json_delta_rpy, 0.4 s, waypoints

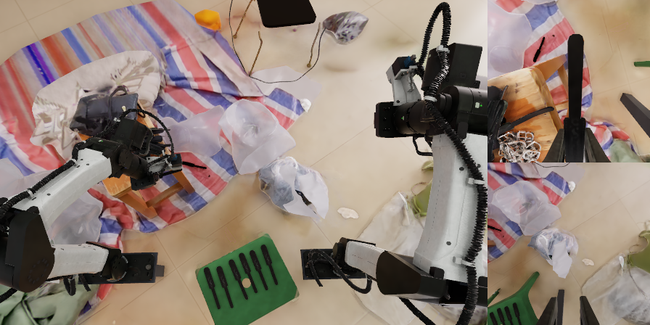R 276 -352 309, 47 0 -88, 2 -100 1, 20. L 255 218 52, 13 -15 -98, -97 -24 -9, 18. Camera -33 -48 837, 38 0 -92, -2 -100 -1

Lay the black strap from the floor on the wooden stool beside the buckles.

{"right": {"position": {"x": 0.2, "y": 0.0, "z": 0.0}, "grip": 0.21}, "left": {"position": {"x": -3.7, "y": 100.0, "z": -10.3}, "rotation": {"roll": 5.2, "pitch": 6.0, "yaw": 17.3}, "grip": 0.00}}
